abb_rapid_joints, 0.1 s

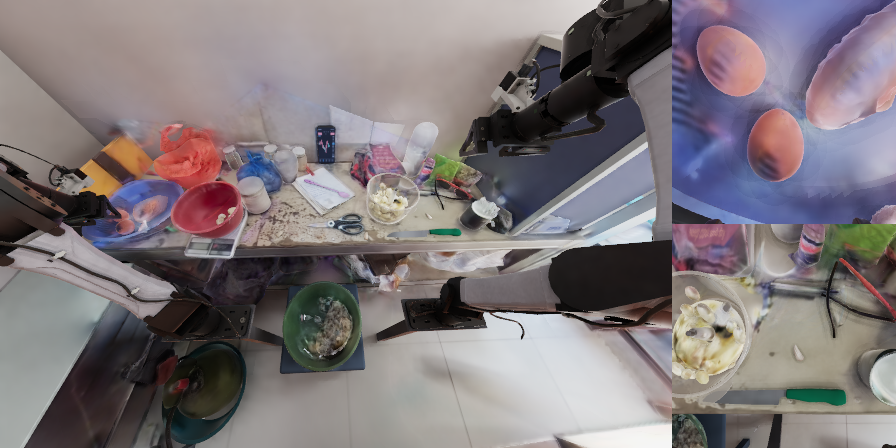R joints -14 76 100 -83 -6 -11, 279 -354 313, 51 0 -86, -1 -100 -1, 92. L joints 56 113 94 -56 13 37, 270 655 101, 31 9 -95, 30 -95 1, 61. Camera -85 -1 555, 58 -4 -82, -4 -100 2
T_ROB_R: MoveAbsJ [-13.7,76.4,99.8,-83.3,-6.4,-11.1], vmax, fine, tool0;
T_ROB_R: g_MoveTo 92.0;
T_ROB_L: MoveAbsJ [56.4,112.9,94.3,-55.9,12.7,36.6], vmax, fine, tool0;
T_ROB_L: g_MoveTo 61.0;

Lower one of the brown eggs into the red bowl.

T_ROB_L: MoveAbsJ [57.0,114.5,95.7,-55.7,13.0,38.6], vmax, fine, tool0;
T_ROB_L: g_MoveTo 62.1;
